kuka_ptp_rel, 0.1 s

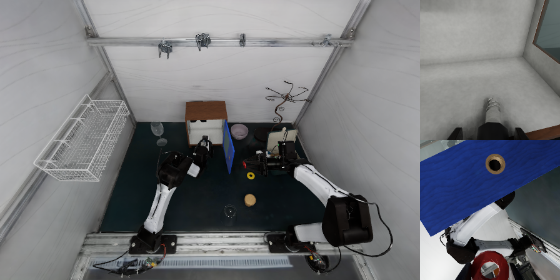R joints 6 80 50 -20 -66 68, 290 -118 202, 17 94 -31, -46 -20 -87, 33. L joints -29 137 69 56 -16 -4, 542 68 41, 96 -19 -20, -19 -98 2, 46. Camera -130 65 883, 64 -1 -77, -1 -100 1

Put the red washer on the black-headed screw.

R: PTP_REL {A1 0.04, A2 -0.02, A3 -0.02, A4 0.06, A5 0.08, A6 0.01}
R: GRIP(22.5)
L: PTP_REL {A1 0.01, A2 -0.05, A3 0.07, A4 -0.27, A5 0.07, A6 -0.13}
L: GRIP(45.8)
